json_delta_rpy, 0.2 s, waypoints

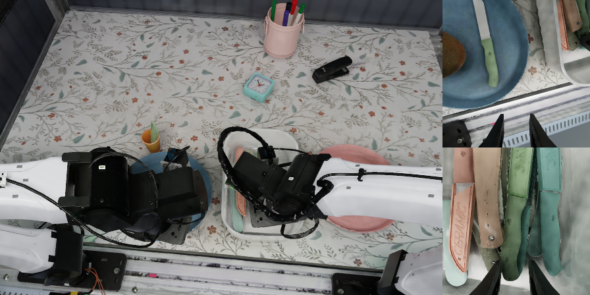R 145 -76 29, 26 5 -97, 24 -97 1, 32. L 76 99 105, 19 -21 -96, -20 -96 17, 29. Camera -105 2 703, 50 4 -87, 9 -100 0

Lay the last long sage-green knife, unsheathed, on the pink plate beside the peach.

{"right": {"position": {"x": 0.4, "y": 6.7, "z": -4.7}, "rotation": {"roll": -0.5, "pitch": 1.5, "yaw": 0.0}}, "left": {"position": {"x": 8.9, "y": -14.7, "z": 16.6}, "rotation": {"roll": -6.3, "pitch": -1.1, "yaw": -7.5}, "grip": 0.29}}
